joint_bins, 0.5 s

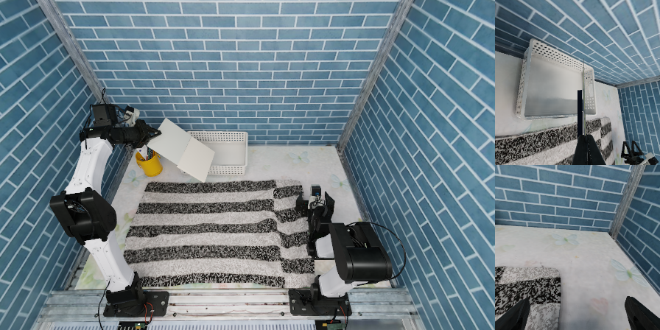R joints -1 88 11 69 8 -7, 363 -331 108, 97 -15 -17, -13 -98 14, 92. L joints 11 115 118 -45 44 -27, 527 286 296, 66 -57 -49, -3 -67 74, 2. Camera -125 -60 871, 65 0 -76, 0 -100 0

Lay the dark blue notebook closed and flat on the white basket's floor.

128 128 128 128 128 128 255 110 151 121 187 114 77 0
